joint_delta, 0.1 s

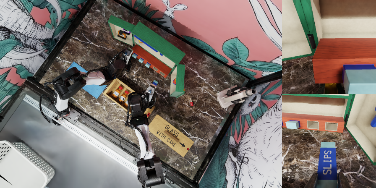R joints 45 93 50 2 33 27, 361 -77 120, 83 5 -55, 5 -100 -1, 26. L joints -24 119 55 36 -19 -9, 489 137 45, 88 -7 -46, -7 -100 0, 14. Camera 203 -116 1229, 10 7 -99, 53 -85 0

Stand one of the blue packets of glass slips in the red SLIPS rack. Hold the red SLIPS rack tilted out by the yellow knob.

R517591635417539559490 L502517506505502501486
